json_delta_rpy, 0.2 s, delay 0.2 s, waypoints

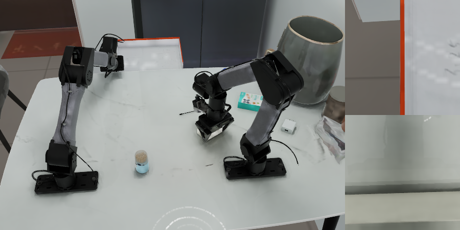R 167 -198 17, 3 2 -100, 51 -86 0, 78. L 637 179 15, 77 -4 -64, -4 -100 2, 3. Camera -735 3 967, 73 -4 -68, -8 -100 -2

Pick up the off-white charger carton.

{"right": {"position": {"x": 2.1, "y": 1.8, "z": 2.0}, "rotation": {"roll": 0.0, "pitch": -0.8, "yaw": -0.1}, "grip": 0.84}, "left": {"position": {"x": 0.1, "y": 0.4, "z": 0.1}, "grip": 0.01}}
